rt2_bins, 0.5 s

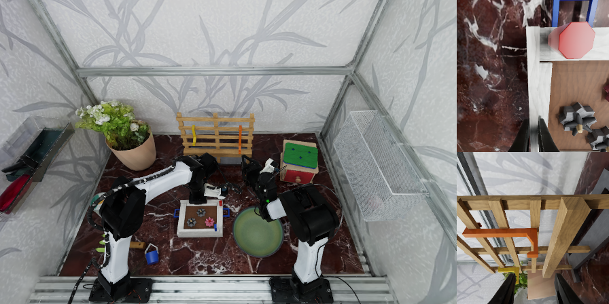R 444 -125 158, 92 39 -2, -2 -1 -100, 38. L 315 55 56, 1 -2 -100, -100 -1 -1, 7. Camera -111 -71 898, 63 1 -78, 0 -100 -1

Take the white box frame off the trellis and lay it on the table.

0 128 128 128 128 128 128 151 128 127 128 127 129 129 255
